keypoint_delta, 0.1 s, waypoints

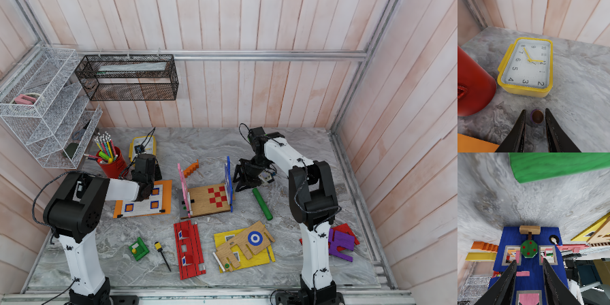R 32 791 499, -53 84 -12, 20 -1 -98, 37. L -328 835 606, -24 56 79, 95 -1 30, 29. Camera 877, 0 77 64, 100 0 0

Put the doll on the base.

R499500499502499499500500508 L500506501511498503501499503
